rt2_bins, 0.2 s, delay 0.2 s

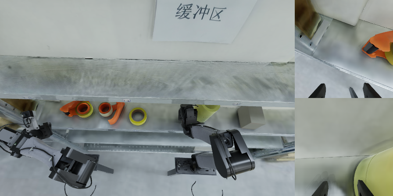R 313 -294 39, 73 -24 -64, -14 -97 21, 45. L 150 479 125, 66 25 -71, 36 -93 1, 57. Camera -80 -45 893, 48 0 -88, 3 -100 2

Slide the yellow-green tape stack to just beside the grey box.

0 131 101 127 127 128 128 127 128 128 128 128 128 128 98
